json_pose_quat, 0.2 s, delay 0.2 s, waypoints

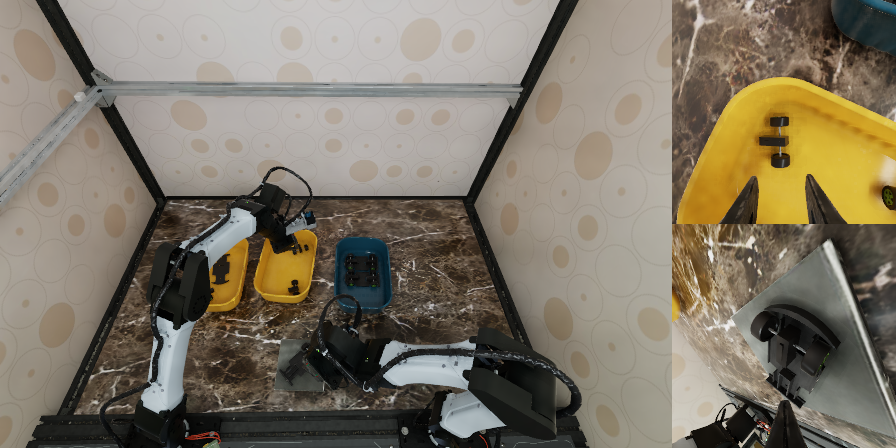R 136 10 45, 20 62 -76, -50 -60 -62, 0. L 486 65 74, 28 -38 -88, -92 -37 -14, 34. Camera -116 -44 866, 65 -2 -76, -2 -100 2
{"right": {"position": [0.136, 0.010, 0.045], "rotation": [0.349, -0.895, 0.278, -0.001], "gripper": 0.000}, "left": {"position": [0.486, 0.065, 0.074], "rotation": [0.076, 0.795, -0.555, 0.231], "gripper": 0.034}}

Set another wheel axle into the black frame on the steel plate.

{"right": {"position": [0.139, 0.015, 0.047], "rotation": [0.355, -0.895, 0.271, -0.007]}, "left": {"position": [0.489, 0.069, 0.064], "rotation": [0.072, 0.801, -0.548, 0.230], "gripper": 0.035}}
